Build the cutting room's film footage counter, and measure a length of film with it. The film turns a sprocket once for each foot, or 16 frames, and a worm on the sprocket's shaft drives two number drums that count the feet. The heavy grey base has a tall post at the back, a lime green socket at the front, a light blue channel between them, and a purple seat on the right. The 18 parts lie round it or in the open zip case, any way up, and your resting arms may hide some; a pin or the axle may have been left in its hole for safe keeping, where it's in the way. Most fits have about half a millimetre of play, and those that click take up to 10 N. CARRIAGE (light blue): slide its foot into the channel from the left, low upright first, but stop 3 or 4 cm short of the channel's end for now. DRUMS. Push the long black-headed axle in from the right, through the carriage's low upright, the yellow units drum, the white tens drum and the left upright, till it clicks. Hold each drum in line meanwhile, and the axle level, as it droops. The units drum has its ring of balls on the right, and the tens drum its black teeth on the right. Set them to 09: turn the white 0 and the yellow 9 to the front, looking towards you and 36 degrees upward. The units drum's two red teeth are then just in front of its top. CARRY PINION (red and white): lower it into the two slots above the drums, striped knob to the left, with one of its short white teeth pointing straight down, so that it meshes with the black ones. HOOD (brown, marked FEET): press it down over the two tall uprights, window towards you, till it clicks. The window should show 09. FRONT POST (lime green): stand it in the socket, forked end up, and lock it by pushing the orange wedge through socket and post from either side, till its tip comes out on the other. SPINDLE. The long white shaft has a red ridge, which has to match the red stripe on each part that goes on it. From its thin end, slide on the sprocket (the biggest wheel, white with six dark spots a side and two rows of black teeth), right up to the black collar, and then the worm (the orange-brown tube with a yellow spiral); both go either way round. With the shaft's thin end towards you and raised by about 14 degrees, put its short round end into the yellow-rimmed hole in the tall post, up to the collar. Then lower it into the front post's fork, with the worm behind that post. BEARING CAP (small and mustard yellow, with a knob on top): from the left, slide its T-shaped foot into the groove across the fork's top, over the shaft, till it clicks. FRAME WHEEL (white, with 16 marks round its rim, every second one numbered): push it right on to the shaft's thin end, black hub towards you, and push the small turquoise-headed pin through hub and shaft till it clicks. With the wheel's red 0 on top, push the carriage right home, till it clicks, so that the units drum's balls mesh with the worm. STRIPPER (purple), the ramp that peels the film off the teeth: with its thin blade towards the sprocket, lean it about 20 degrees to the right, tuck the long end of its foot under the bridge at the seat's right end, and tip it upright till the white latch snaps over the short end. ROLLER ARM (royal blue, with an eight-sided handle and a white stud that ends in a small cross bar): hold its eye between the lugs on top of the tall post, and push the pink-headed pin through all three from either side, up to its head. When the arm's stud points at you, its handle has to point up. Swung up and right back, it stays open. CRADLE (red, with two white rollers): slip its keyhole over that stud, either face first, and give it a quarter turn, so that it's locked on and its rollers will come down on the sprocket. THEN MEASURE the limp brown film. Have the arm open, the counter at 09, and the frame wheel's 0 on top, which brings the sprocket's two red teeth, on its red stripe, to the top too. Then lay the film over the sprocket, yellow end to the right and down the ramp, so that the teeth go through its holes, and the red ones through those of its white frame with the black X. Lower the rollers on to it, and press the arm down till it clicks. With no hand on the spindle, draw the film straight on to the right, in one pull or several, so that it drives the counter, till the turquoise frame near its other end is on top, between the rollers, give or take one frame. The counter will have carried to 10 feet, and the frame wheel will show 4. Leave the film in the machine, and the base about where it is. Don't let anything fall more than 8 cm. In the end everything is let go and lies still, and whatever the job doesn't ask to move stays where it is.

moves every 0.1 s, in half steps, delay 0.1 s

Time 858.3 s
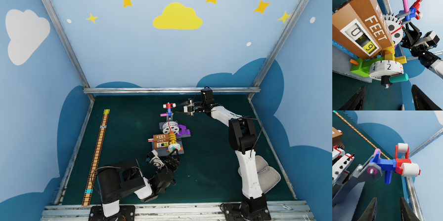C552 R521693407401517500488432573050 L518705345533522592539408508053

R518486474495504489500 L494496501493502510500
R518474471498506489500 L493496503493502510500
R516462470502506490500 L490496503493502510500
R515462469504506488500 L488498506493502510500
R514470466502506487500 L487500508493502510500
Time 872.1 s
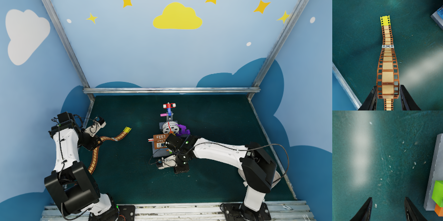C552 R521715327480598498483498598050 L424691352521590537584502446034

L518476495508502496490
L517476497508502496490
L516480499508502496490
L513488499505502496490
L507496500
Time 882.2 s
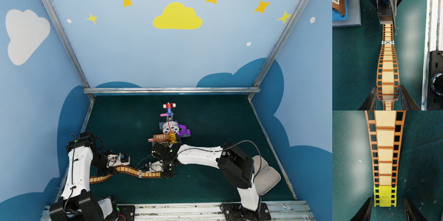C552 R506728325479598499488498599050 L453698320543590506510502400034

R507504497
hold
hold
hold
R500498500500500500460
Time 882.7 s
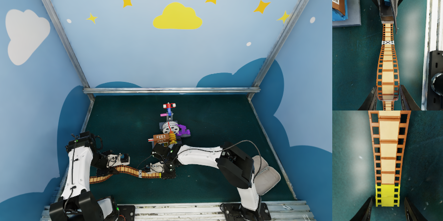C552 R507728325479598499488499599050 L453698320543590506510502400034

R500498500500500500460
R500498500500500500466
R500498500500500500466
R500498500500500500466
hold
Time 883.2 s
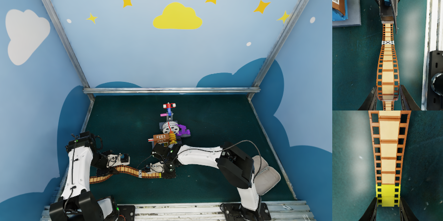C552 R507728325479598499488499599034 L453698320543590506510502400034

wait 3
R510474500497496508490 L507492497501502491490
R521448498494492515490 L516482494501502481490
R533422499494490523490 L521472495503500475490
R533400506496490529490 L522468496504498471490
R519414504499490526490 L521472498503498475490
R523422502498488523490 L524474500503498475490
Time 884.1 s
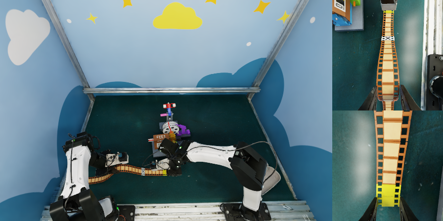C552 R512717326469595496487500599034 L454695320550586508512502401034

R533428499495488521490 L529474504504496473490
R533442499496490517490 L525476503504496476490
R538432502496490519490 L529476508504496476490
R540428502497488522490 L535476513504496476490
R536442498497488518490 L532480510502496480490
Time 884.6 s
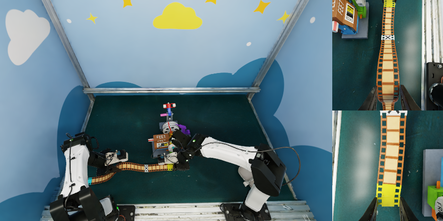C552 R519707328460591493484501599034 L457692321558581511515503401034

R542438503497488518490 L537480516504496481490
R548438502497488518490 L541480522504494481490
R543448498497488515490 L535482523504494483490
R549446507498490516490 L537484531506492485490
R552446510498488516490 L540486538508492486490
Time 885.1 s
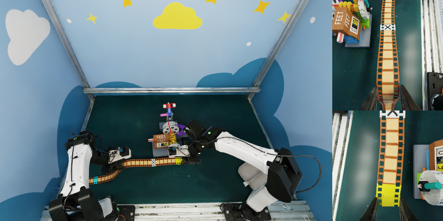C552 R527697331452587492483500598034 L462690324564576511517501401034

R546456508499490512490 L535488534506494487490
R548454522500492510490 L537490541507494490490
R551450531504492508490 L540492548507494493490
R546456532504494505490 L534496546507496497490
R544470541502494504490 L534494556507496497490
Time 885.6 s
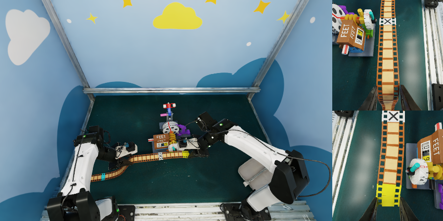C552 R536690339445583492482498598034 L471689329567573511515501401034

R543482547500494500490 L534494566507498497490
R538490544 L527494558507500497490
R532496555498498496490 L520496568
R523494561 L515496576504498498490
R518494554 L510498566
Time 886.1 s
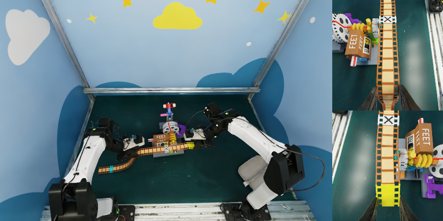C552 R541688350445583491482498598034 L476688340568573511515501401034

R516498560497498498490 L507500571
R513496561 L501500574
R510494551 L501498564
R511498554 L499500568504500501490
R511498554494498498490 L498502572
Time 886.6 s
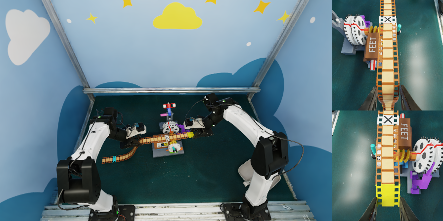C552 R542689362445583491482499598034 L477688352568572512516501401034

R510496551 L498500562
R512500552 L501506564
R515502548492498497490 L503506568500498500490
R515498548 L503504566
R518502547498498499490 L509508557502500501490
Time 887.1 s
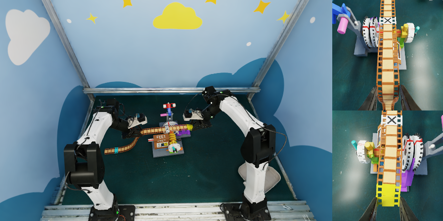C552 R542689376445583492482498598034 L477689367568572513516502401034

R520504538498498499490 L511508544
R520502541502498501490 L513506544504500501490
R518502537 L512508538
R516504529502500501490 L510508534506500502490
R512502521 L506508529506500502490
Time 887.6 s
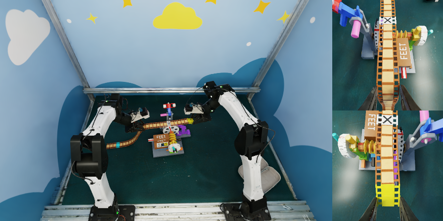C552 R544690385445583493482496598034 L479689374569572512516501401034

R512506514 L504512525
R512508514 L503516520
R514514512 L505520518502502501490
R514516512 L506520516
R514516512497500500490 L506522516
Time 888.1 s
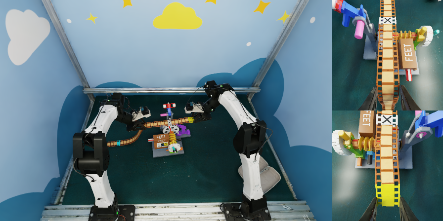C552 R545692387445583493483497598034 L480691376568572512516501401034

R514512512 L505518513
R510506510 L504512512
R510502507 L500510510
R508500506 L500510507
R507498505 L500510507
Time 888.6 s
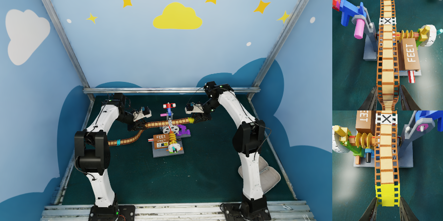C552 R546694388446584493483497598034 L481692377569572512515502401034

R507498505 L500510507
R508500503 L499510504
R507502500 L498508503
R506504499 L497506500
L498506499
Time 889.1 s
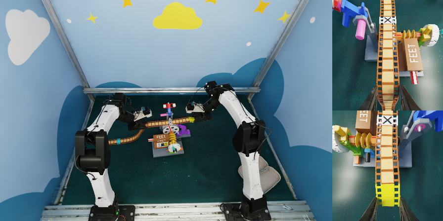C552 R546693388445583493482497598034 L482693378569572513515503401034

L500506497
L498504496
L498504496
L498504496
hold
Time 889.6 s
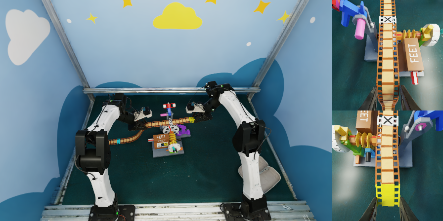C552 R546693388445583492482497598034 L482693378568572513515503401034

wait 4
R496502499 L492500501
R490502500 L487502501
R486502500 L482502502
R481504499 L476502503
R477504498 L473502503
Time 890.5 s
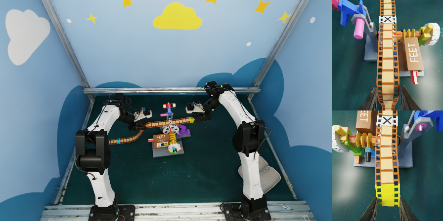C552 R546694388445583492482498598034 L481694378568572513514504401034

R480502501 L477500501
R486502502 L484498501
R493502503 L489494502
R493502503 L489494502
R493502503 L489494502
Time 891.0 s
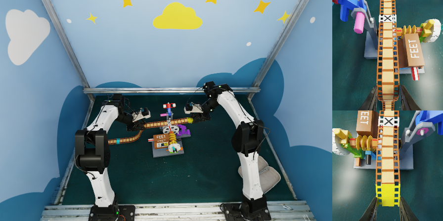C552 R544694388445583492482498598034 L479695378568572512514503401034

R493502503 L489494502
R494502501 L490494503
L493494503
L498496503
hold
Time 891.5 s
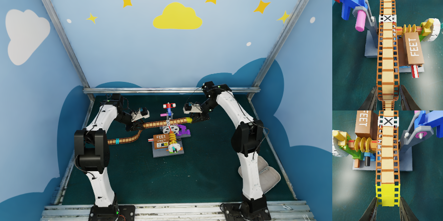C552 R543694388444583493482497598034 L478694378568572512515503401034

R503502500
R503502500
R503502500
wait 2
R504510505 L502506504
R508516510503500500490 L505514506502500501490
R507520515 L508518510504500501490
R508520510 L507520507
R505518506 L507524500500500500490
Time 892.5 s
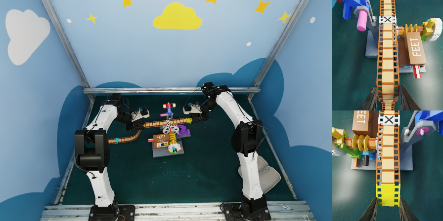C552 R543696389445583493482497598034 L478695379568572514515505401034

R507520500500500500490 L507528493
R506514499500500500490 L507530490
R506504499 L507528490493500503490
R506500499 L507524490493500503490
R506496499 L505518489493500503490
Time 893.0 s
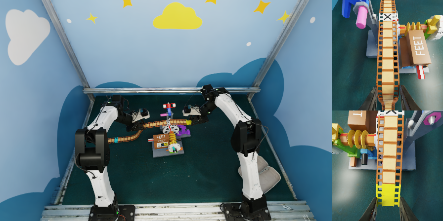C552 R543700388445583491482499598034 L478697380569571514515505401034

R507490500 L505516489495500504490
R507490500 L505516489
R507490500 L505516489
R507488500 L505514489
R506486502 L504510491
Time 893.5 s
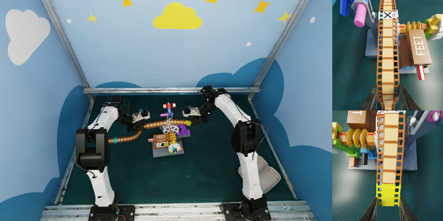C552 R543701388445583491482499598034 L479699379569572513515504401034

R506488502 L503506492
R504490501 L502502494
R503494500
R500496497 L499496502
L499496502
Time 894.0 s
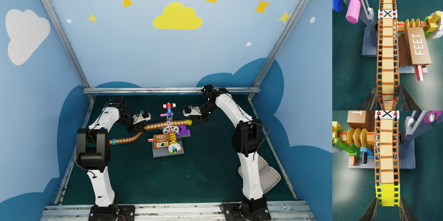C552 R544700388445583492482497598034 L479700378568573512515503401034

L499496502
L499496502
L499496502
L499496502
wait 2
R500512507502500504490 L508508510505498496490
R502524514504500508490 L517520517507498493490
R501534516505500511490 L528532520509498491490
R501534520505500513490 L536534518508500489490
R496522519508498510490 L529526518507500490490
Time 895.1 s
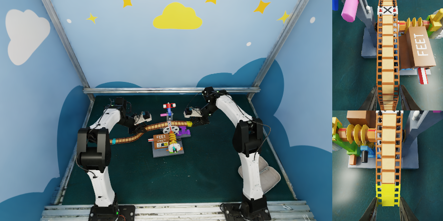C552 R545704388443582491483499599034 L482703379569571514514505401034

R491520516505498513490 L525528513504500488490
R488522511504498515490 L522530511502500487490
R487526505501498516490 L523530509500500486490
R488522506501500513490 L520530507499500487490
R490518508502500511490 L517526504498498489490
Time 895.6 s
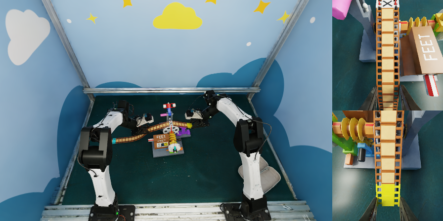C552 R545708388438578491483498598034 L484707379572568514514505401034

R491518506500500510490 L514526500497498490490
R493520503499500509490 L513528499497498490490
R490516503 L513524499496500492490
R489512502 L514518500497500493490
R490510503 L512516501
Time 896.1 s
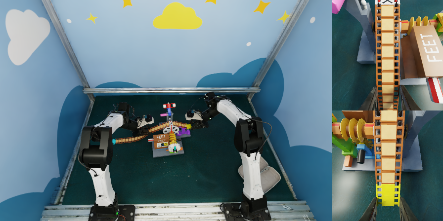C552 R544710388434575490483498599034 L485709379574566514515504401034

R490508503 L512514501
R490508503 L512514501
R490508503 L510514500
R492508501 L510514500
R492508501 L510514500
R492508501 L510512500
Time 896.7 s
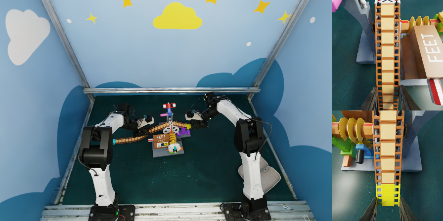C552 R544710388434575491483497599034 L486710379574565514515504401034

R493506500 L507508500
R493506500 L503502500
R494506498
R494506498
R495506497
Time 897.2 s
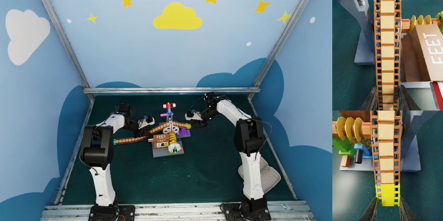C552 R543710388434575492484497599034 L487711379575565514515503401034

R495504497
R495504497
R495504497
R497504498
R498504499
R498504499
R498504499
R498504499
R498504499
R498504499
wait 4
L500498500500500500514
L502498501500500500510
L502498501500500500509
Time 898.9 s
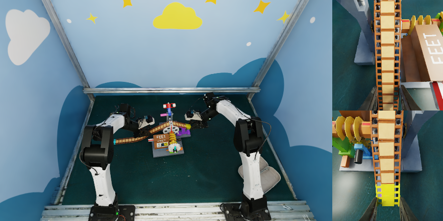C552 R543711388434575491483497599034 L487711379575565514515503401044

hold
hold
hold
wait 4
L492486494497502500500
L484472488
